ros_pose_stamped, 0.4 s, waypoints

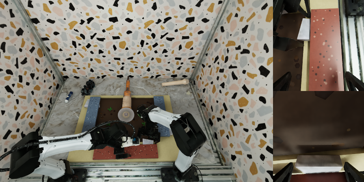R 176 -141 48, -31 6 -95, -20 -98 0, 89. L 129 -30 101, 6 -58 -81, -100 -1 -6, 94. Camera -125 -61 897, 64 -2 -77, -2 -100 1
right_pose: {position: {x: 0.1759, y: -0.1412, z: 0.0476}, orientation: {x: -0.982, y: 0.100, z: 0.158, w: 0.016}}
right_gripper: {position: 0.0885}
left_pose: {position: {x: 0.1291, y: -0.0297, z: 0.1012}, orientation: {x: 0.671, y: -0.675, z: 0.238, w: 0.193}}
left_gripper: {position: 0.0937}

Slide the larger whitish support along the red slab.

right_pose: {position: {x: 0.1796, y: -0.1401, z: 0.0830}, orientation: {x: -0.984, y: 0.083, z: 0.155, w: 0.012}}
right_gripper: {position: 0.0901}
left_pose: {position: {x: 0.1112, y: 0.0125, z: 0.0895}, orientation: {x: 0.709, y: -0.676, z: 0.137, w: 0.146}}
left_gripper: {position: 0.0942}
